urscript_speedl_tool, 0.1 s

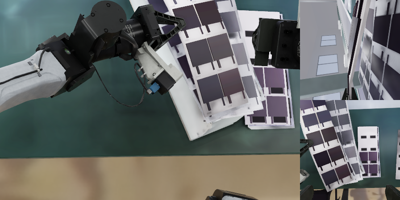R 340 710 295, -1 89 46, 100 0 1, 92. L 208 865 375, 92 17 36, -16 98 -6, 3. Camera 1021, 17 95 25, 98 -17 0

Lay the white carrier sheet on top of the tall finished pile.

speedl(in_tool([0.000, 0.000, 0.000, 0.00, 0.00, 0.00]), a=5) # right
rq_move(0) # right
speedl(in_tool([0.001, 0.012, 0.005, 0.00, 0.00, 0.00]), a=5) # left
rq_move(255) # left
